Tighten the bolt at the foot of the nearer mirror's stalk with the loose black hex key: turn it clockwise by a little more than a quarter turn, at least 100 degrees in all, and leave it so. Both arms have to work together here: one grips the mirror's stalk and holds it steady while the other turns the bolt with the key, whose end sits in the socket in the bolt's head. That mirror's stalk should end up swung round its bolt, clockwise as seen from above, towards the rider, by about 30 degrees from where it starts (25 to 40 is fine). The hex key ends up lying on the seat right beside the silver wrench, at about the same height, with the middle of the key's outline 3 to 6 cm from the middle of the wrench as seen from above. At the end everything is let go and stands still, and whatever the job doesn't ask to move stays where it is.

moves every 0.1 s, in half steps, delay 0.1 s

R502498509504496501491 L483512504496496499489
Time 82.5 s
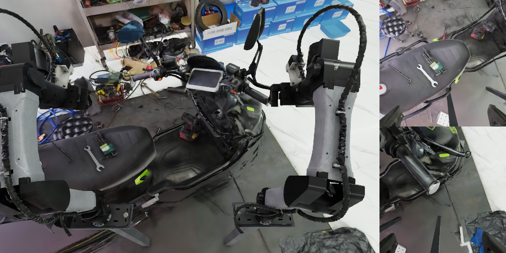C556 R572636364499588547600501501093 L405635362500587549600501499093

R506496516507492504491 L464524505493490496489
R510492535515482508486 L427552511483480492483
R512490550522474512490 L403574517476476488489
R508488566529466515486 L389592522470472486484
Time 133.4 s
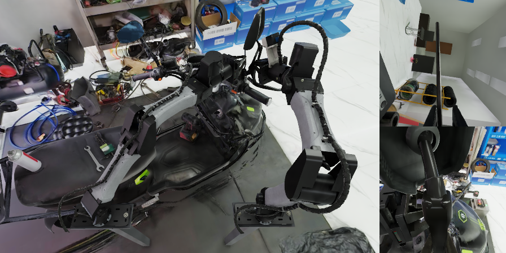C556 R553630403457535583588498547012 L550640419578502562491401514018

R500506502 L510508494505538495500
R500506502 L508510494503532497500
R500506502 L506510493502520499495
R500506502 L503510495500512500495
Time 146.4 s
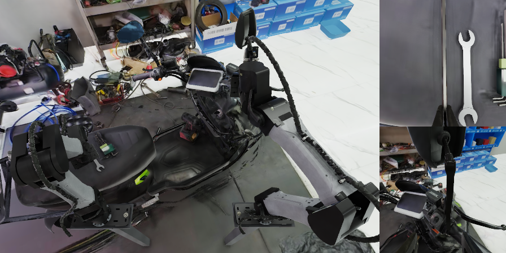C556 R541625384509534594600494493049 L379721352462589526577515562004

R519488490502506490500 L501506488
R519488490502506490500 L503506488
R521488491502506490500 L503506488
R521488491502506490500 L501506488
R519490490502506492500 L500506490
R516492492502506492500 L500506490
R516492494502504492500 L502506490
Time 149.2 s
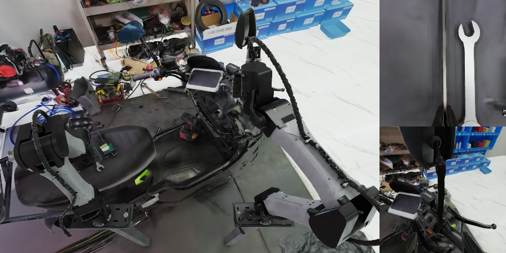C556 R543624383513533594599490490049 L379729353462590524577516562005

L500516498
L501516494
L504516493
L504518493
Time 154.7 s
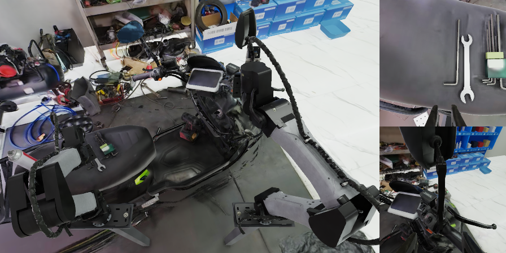C556 R543624383513533594599490490049 L383707346459585532576513563015

L507500489
hold
L500496506
L500494508
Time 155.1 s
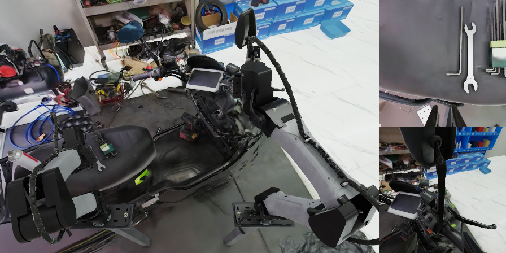C556 R543624383513533594599490490049 L385707342460587528577515562015

L500494510
L498494510
L497492512
L497492512
L497492512
L497492512
L497492512
L497492512
L497492512
L497492512
L498494510
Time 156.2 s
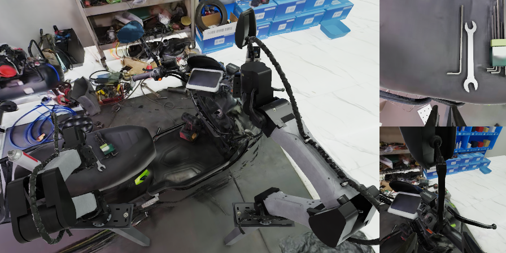C556 R543624383513533594599490490049 L385708342460587528577515562015

L498494510
L498494508
L499496506
L499496506
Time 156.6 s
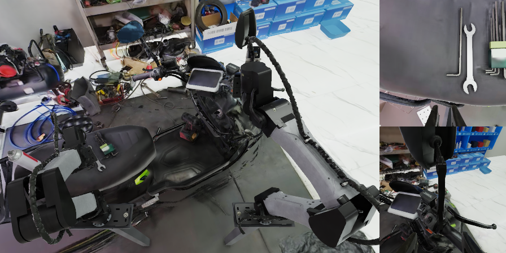C556 R543624383513533594599490490049 L385707343460587529577515562015

L499496504
L499496504
L499496504
L499496504
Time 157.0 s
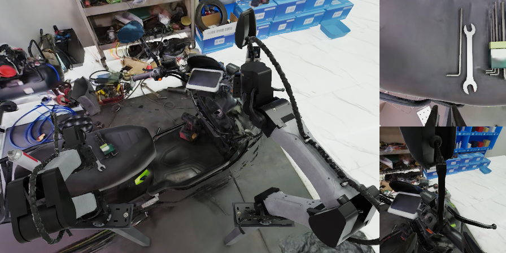C556 R543624383513533594599490490049 L385707343460587529577515562015

L499496504
L499496504
L499496504
L499496504
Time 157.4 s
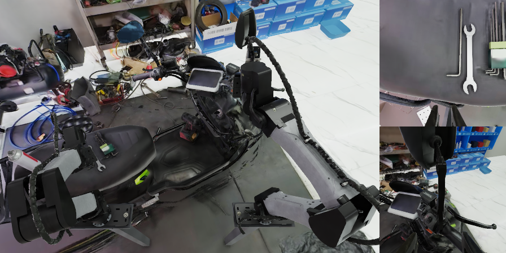C556 R543624383513533594599490490049 L385707343460587529577515562015

L499498504
L499498504
hold
hold
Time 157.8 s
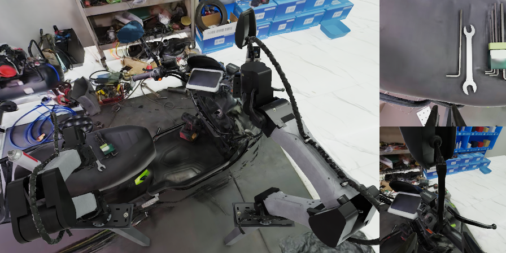C556 R543624383513533594599490490049 L385707343460587529577514562015

done
